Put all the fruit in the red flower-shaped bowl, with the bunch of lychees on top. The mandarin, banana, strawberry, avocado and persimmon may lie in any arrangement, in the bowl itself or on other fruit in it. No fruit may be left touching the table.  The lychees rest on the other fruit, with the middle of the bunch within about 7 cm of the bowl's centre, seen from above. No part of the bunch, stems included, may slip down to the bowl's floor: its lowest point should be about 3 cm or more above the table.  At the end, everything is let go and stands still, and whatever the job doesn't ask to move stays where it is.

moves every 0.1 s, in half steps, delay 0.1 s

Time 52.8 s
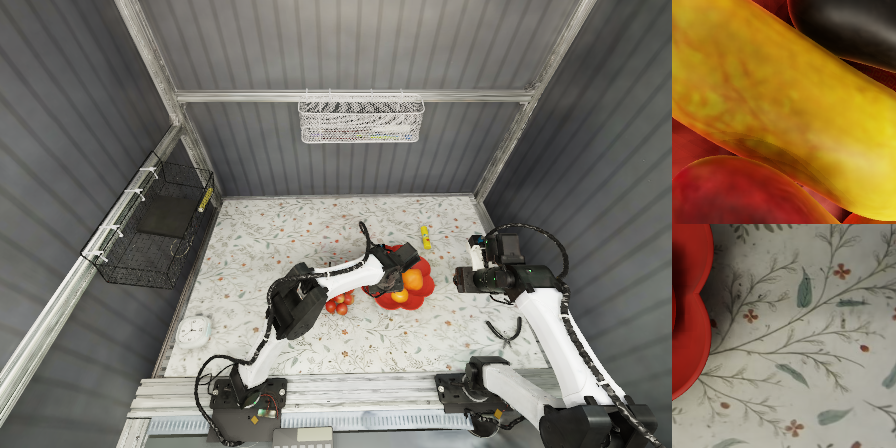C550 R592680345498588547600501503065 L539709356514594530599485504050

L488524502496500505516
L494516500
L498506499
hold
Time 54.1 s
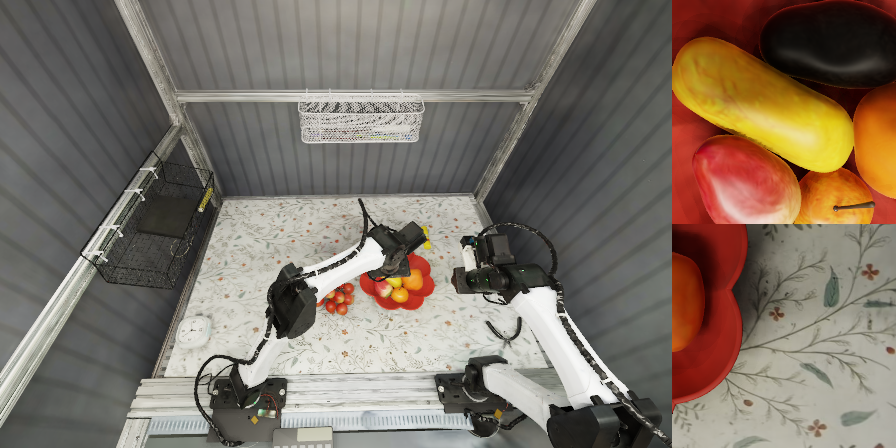C550 R585680344496589545600501508037 L538688357514594530599486501067

R348494511509514499500 L320404465515506511500
R348482522516522502500 L321416472521506507500
R349476531522526505500 L331436474522510505500
R346476532523526507500 L339450477524512505500
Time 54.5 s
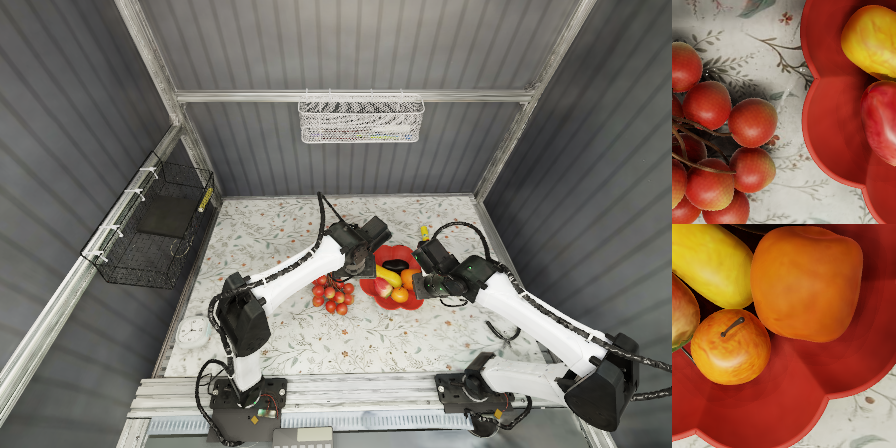C550 R558684342496591542599498514036 L509677350507595531600493499067

R340478532523524507500 L343456481524512505500
R337478528523520507500 L343458481524512504500
R336478526520518508500 L343462481524514505500
R337480524519516508500 L344466479522514505500
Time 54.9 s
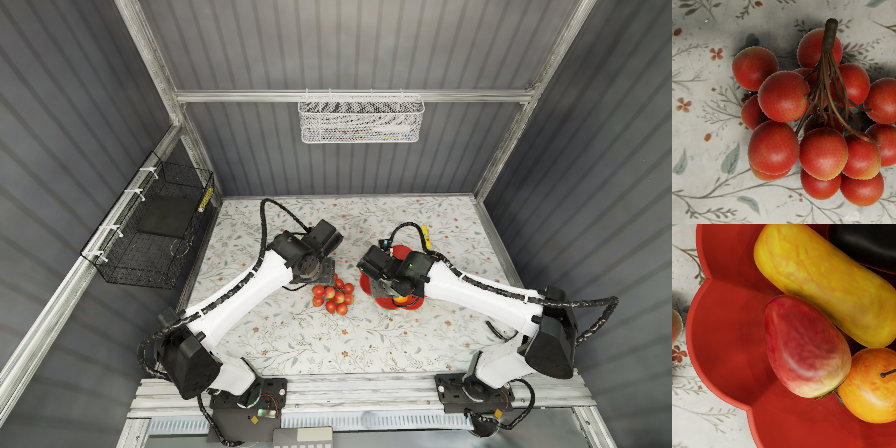C550 R530684345497588547599498510036 L482674345505593537600496497067

R347484519516514504500 L356470476517516505500
R356488514513512499500 L365476475516518504500
R393492508510510496500 L400482476512520503500
R426492506509508495500 L427488477509522504500
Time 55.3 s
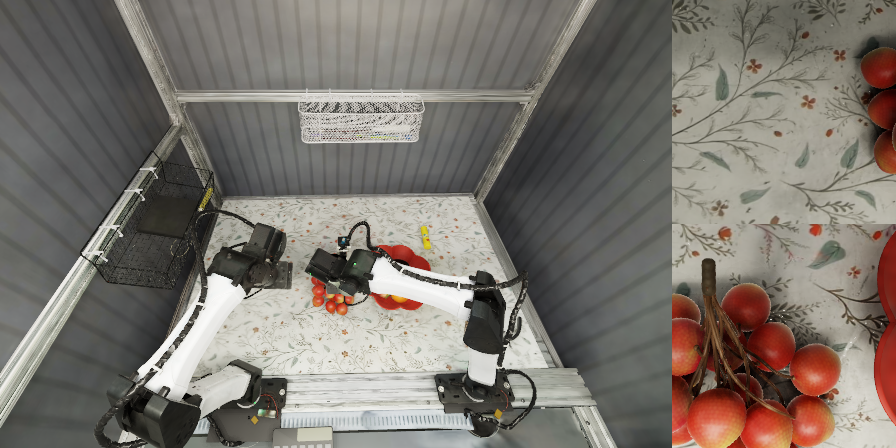C550 R501683347494585552600502507036 L455671342502590543600499498067

R474492505507506494500 L472488484506522500500
R500492504507506492500 L497490490506520500500
R511492505507504492500 L509488495507514499500
R508492506507504494500 L509488495507510499500
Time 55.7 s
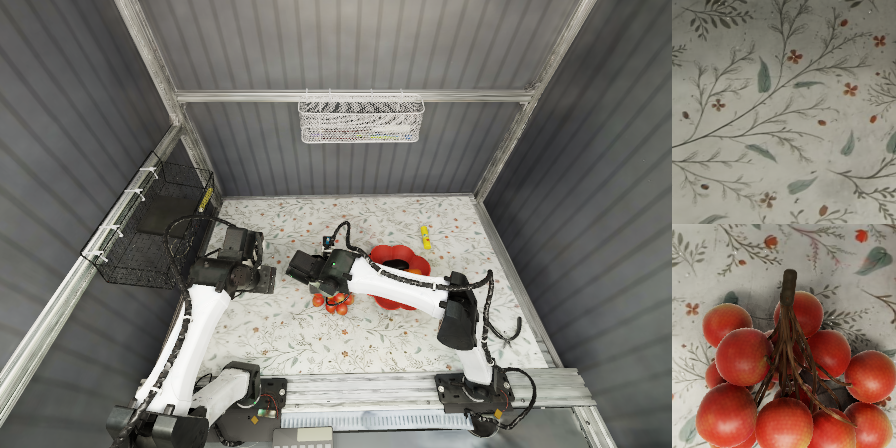C550 R494683347496585553600502505036 L448671340503590543600501491067

R505492504506502496500 L506486496507506499500
R502492505506502496500 L505484498507504499500
R501494503506502496500 L503486497507502499500
L503490499
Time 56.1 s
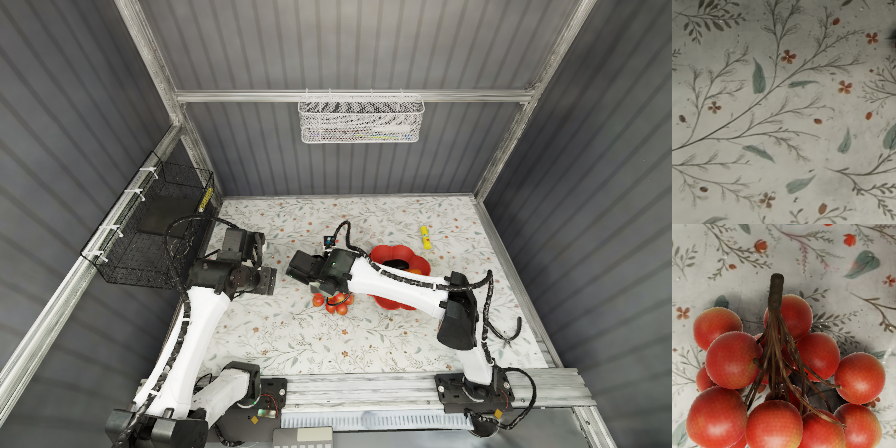C550 R495682348498584555600500504036 L448670340505589545599501488067

L502494501
hold
hold
hold
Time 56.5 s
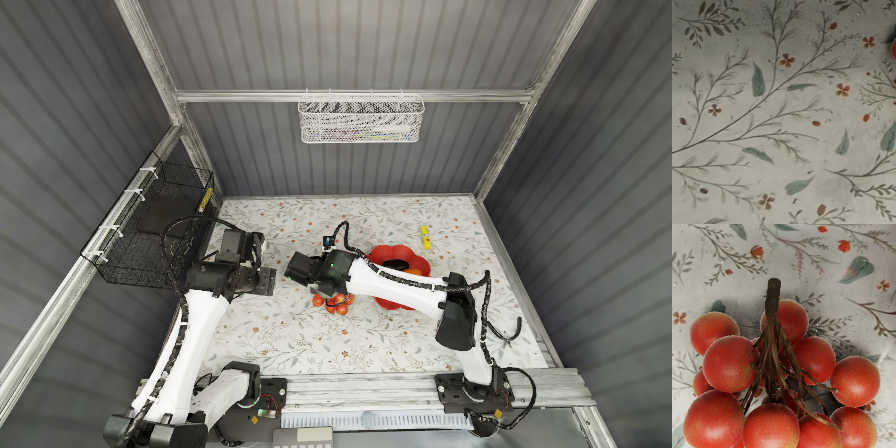C550 R495682348499583556600499504036 L448670340505589546599500488067

hold
R494518526
R488534549499498502500
R482558575
R482574592499494502500
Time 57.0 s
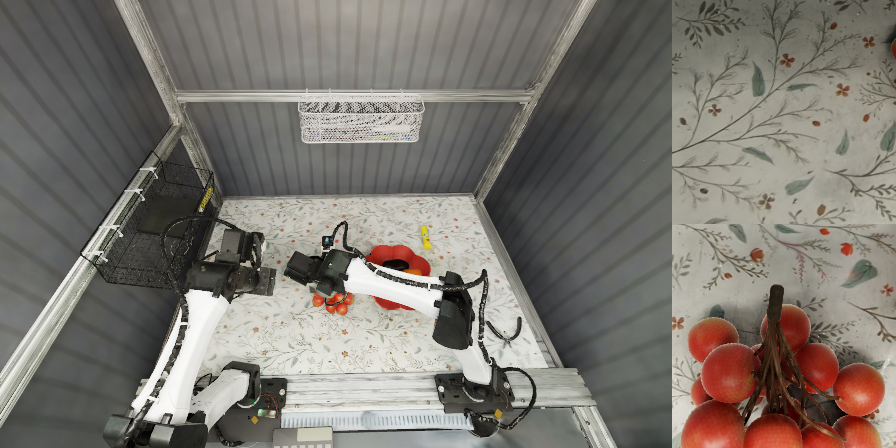C550 R494685351500583556600498503036 L448670340505589546599500488067

R480578580498494504500
R478576564498492506500
R481562542496490505500
R480548527496490505500
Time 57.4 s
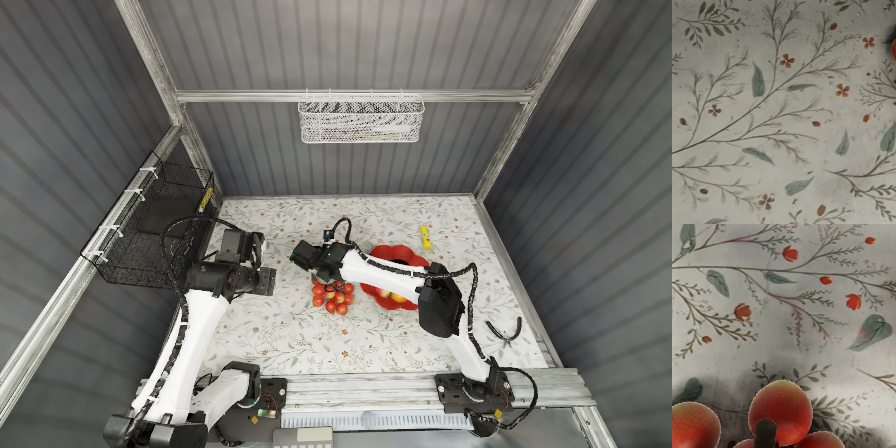C550 R494696364502583556600497501036 L448670340505589546599500488067

R483530515496492505500
R489520506496494505500
R491516501496494505500
R494514500496494505500
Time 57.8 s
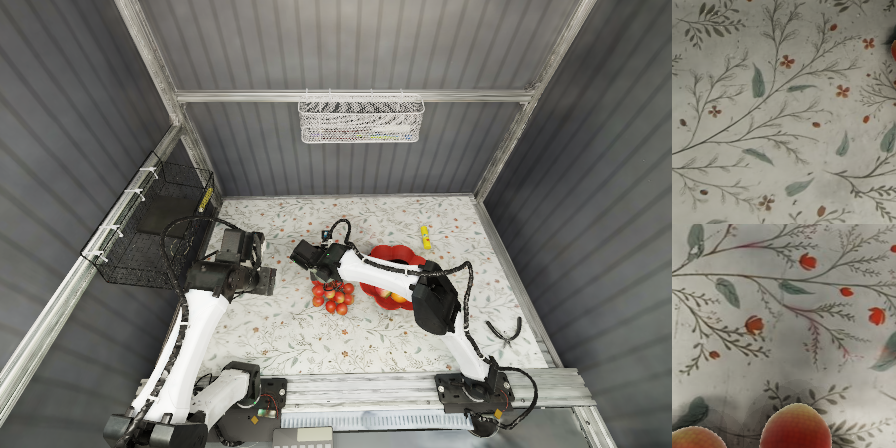C550 R493699367500582557600497503036 L449670340505589546599500488067

R496514498495496502500
R496510498495496502500
R496506500497496503464
R497504501497498503464
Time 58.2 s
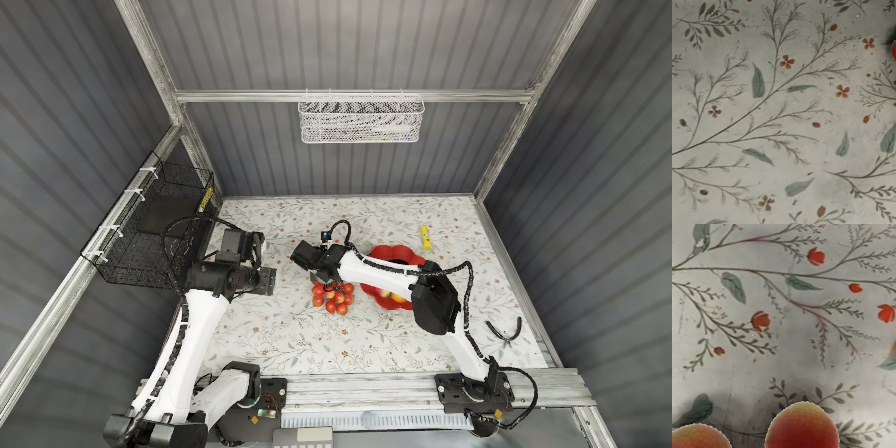C550 R492701366499583556600498505026 L449670340505589546599500488067

R500504500499498502485
R498500499499500502487
R498500499499500502488
R499498497499500502488
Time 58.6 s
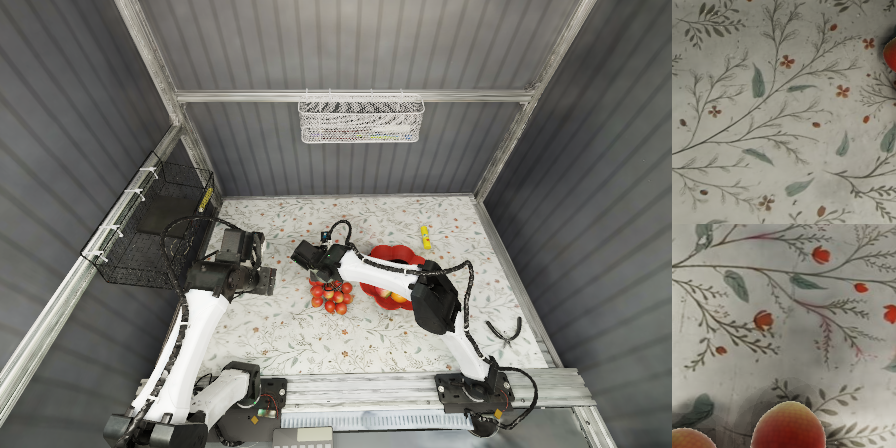C550 R492701367498583555600498506013 L449670340505589546599500488067

hold
R498468499504500506490
R498438499508500512490
R500384500511500515490
R499330502514500519490
R510290506517498518490
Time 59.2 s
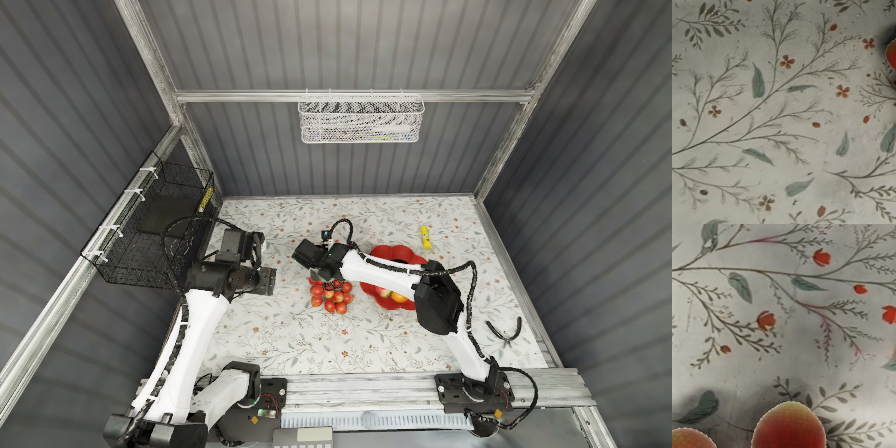C550 R492697366496583555600501506013 L449670340505589546599500488067

R523274507515496517490
R584318506512492507490
R634368510508490497490
R678430515505490489490
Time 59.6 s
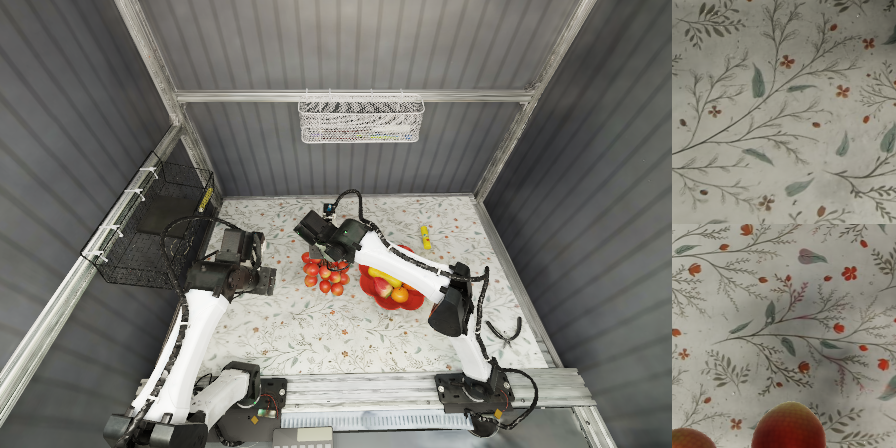C550 R498667368486578561599510510013 L449670340505589546599500488067

R678452525506488490490
R662480526506484492490
R646490528507480494490
R629508527504478495490
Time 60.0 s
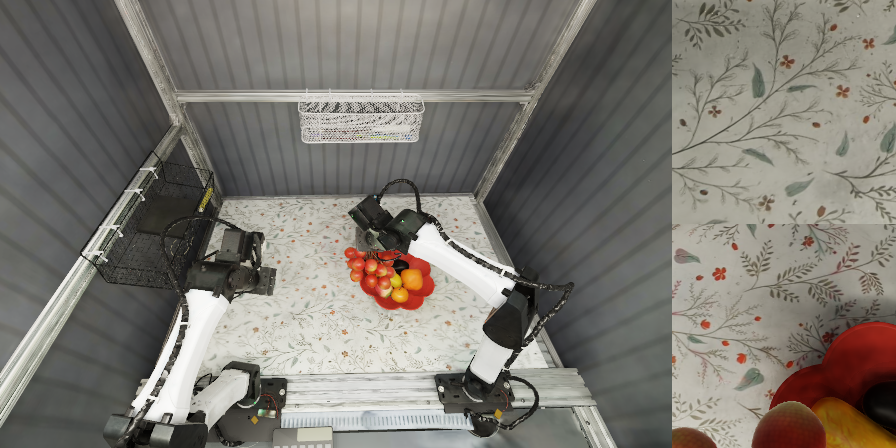C550 R526666371491581559599504510013 L449670340505589546599500488067

R618518524502478496490
R582516521499480497490
R554512516495482496490
R517494511501484498490
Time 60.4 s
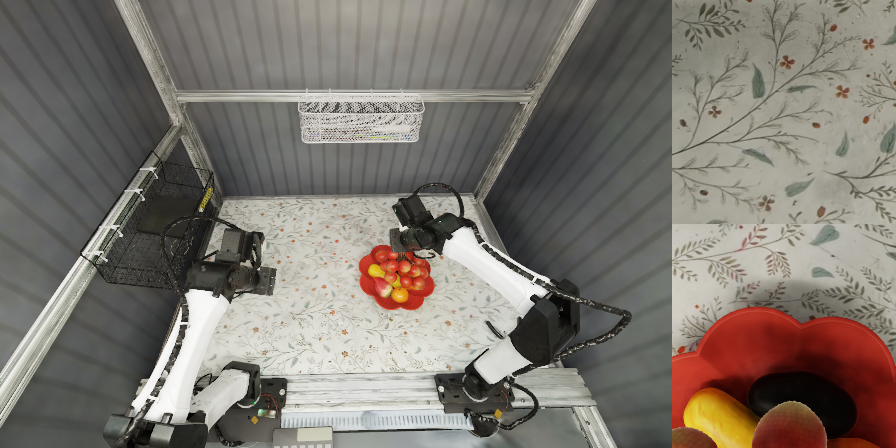C550 R550674375492585553599500514013 L449670340505589546599500488067

R498484506504488502490
R492484503504492502490
R494482504506496502490
R496482505506496500490
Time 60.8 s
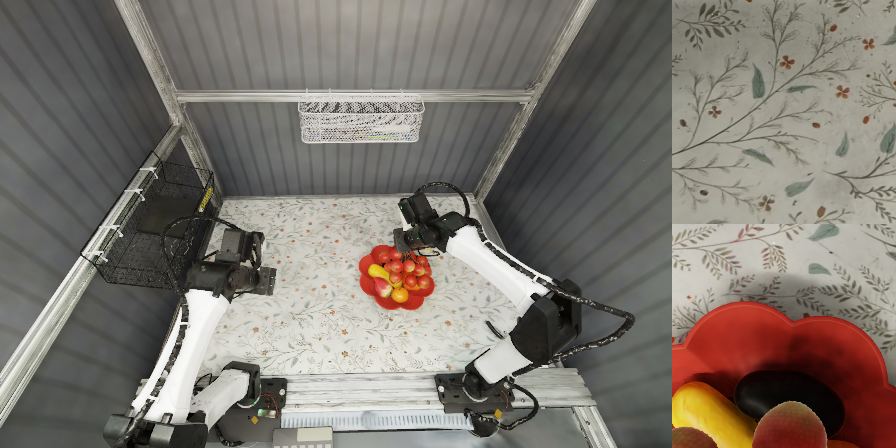C550 R550674375490585551598500519013 L449670340505589546599500488067

R496482505506498500490
R498484506
R498484504
R498484504
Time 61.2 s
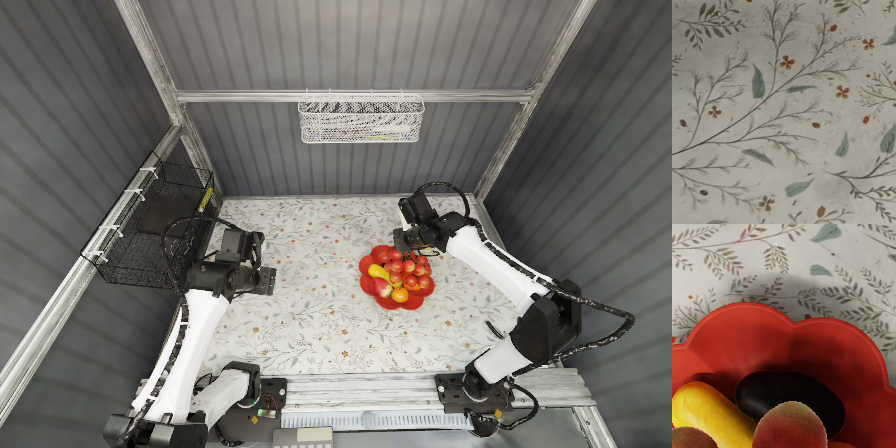C550 R550674375490585552598500520013 L449670340505589546599500488067

R498484504
R499486502
R499486502
R499490502
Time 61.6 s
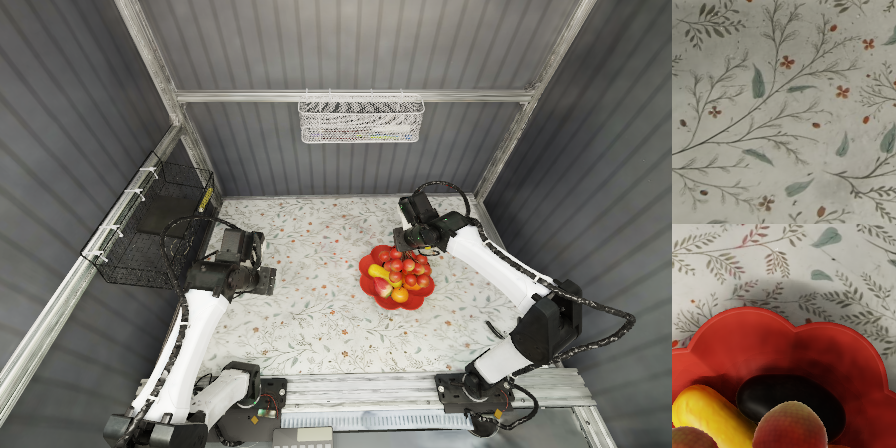C550 R550672375489584553598500520013 L449670340505589546599500488067

R499496502
hold
hold
hold
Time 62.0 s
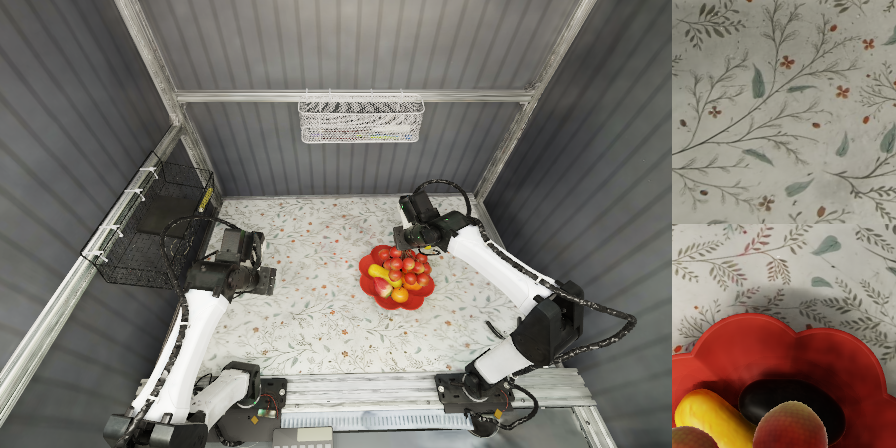C550 R550671376489584554598500520013 L449670340505589546599500488067

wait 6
R498520499
R498536499
R498556499
R499566497
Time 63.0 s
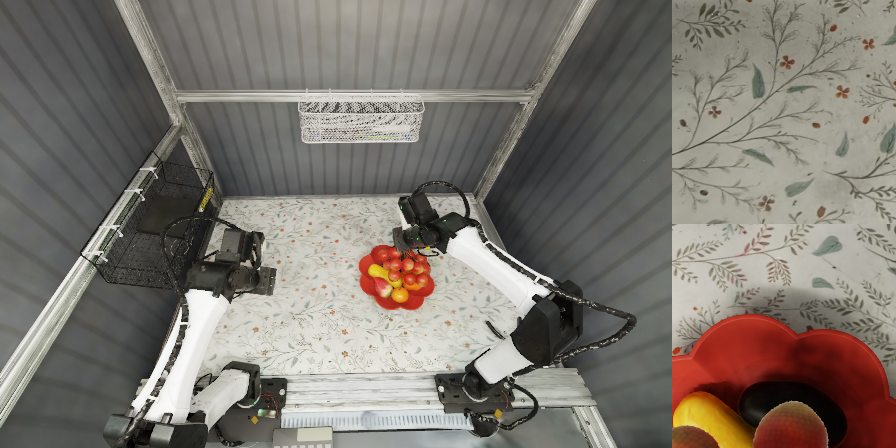C550 R549674376489584554598500520013 L449670340505589546599500488067

R497552501
R497538503
R496520505
R498514504
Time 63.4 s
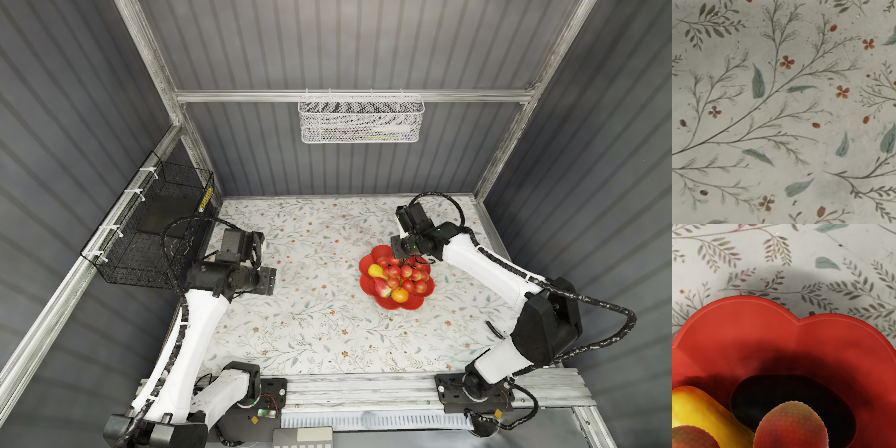C550 R549682375490584553598500520013 L449670340505589546599500488067

R499508502
R500510500
R503510497
R503512497
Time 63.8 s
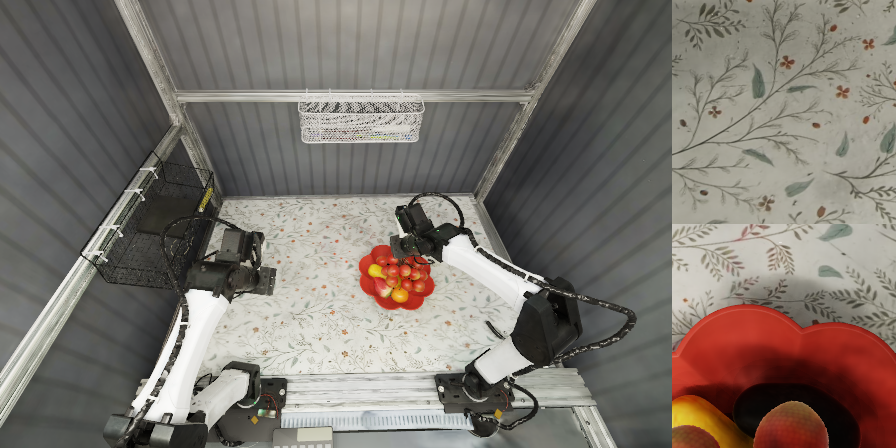C550 R549682376489583554598500520013 L449670340505589546599500488067

R503510497498500499530
R503506499497500501530
R501502498497500501523
hold
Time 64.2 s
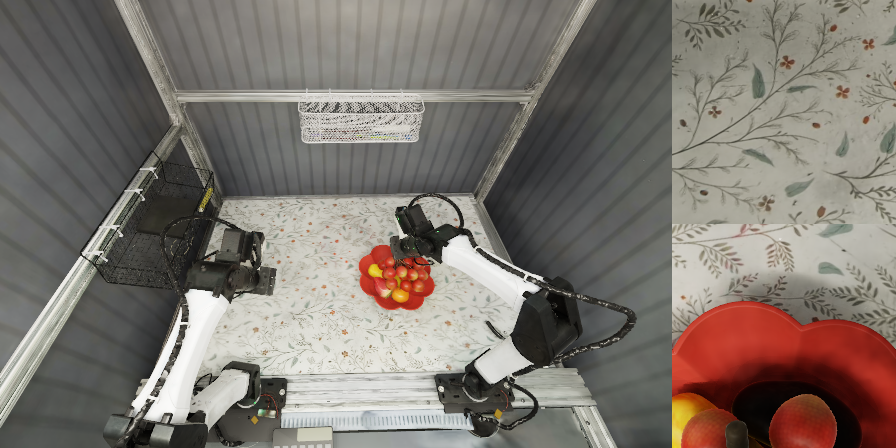C550 R549683376489583554598500520041 L449670340505589546599500488067

hold
hold
hold
hold
R499502497
